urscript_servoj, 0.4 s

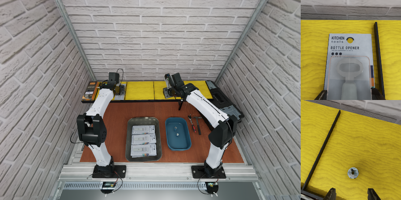R joints 32 107 108 -47 9 8, 448 -57 266, 65 23 -72, 34 -94 1, 42. L joints -4 104 96 -41 -4 -5, 495 284 221, 65 3 -76, 3 -100 -1, 49. Camera -124 61 886, 63 -1 -78, 0 -100 1
servoj([0.5558, 1.8751, 1.8885, -0.8236, 0.1531, 0.1338]) # right
rq_move(133) # right
servoj([-0.0713, 1.8184, 1.6678, -0.7099, -0.0765, -0.0960]) # left
rq_move(112) # left

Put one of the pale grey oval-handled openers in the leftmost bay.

servoj([0.5442, 1.9061, 1.8550, -0.7578, 0.1483, 0.1289]) # right
rq_move(132) # right
servoj([-0.0863, 1.8098, 1.6522, -0.6909, -0.0950, -0.1106]) # left
rq_move(121) # left
